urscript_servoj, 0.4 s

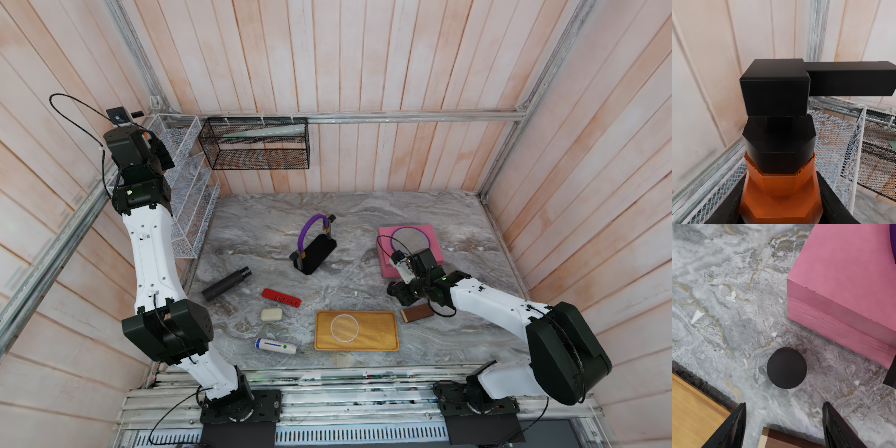R joints 27 81 42 -21 -2 -3, 293 -149 71, 43 26 -87, 50 -86 -1, 54. L joints 21 100 117 -27 -9 -1, 479 510 474, 86 49 -17, 49 -87 -1, 42. Camera -115 59 895, 63 -1 -78, -3 -100 -1
servoj([0.4706, 1.4184, 0.7390, -0.3585, -0.0263, -0.0462]) # right
rq_move(106) # right
servoj([0.3619, 1.7399, 2.0391, -0.4631, -0.1496, -0.0257]) # left
rq_move(139) # left

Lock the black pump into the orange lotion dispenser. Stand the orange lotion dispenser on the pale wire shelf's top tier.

rq_move(105) # right
servoj([0.3395, 1.7608, 1.9821, -0.3756, -0.1776, -0.0348]) # left
rq_move(255) # left
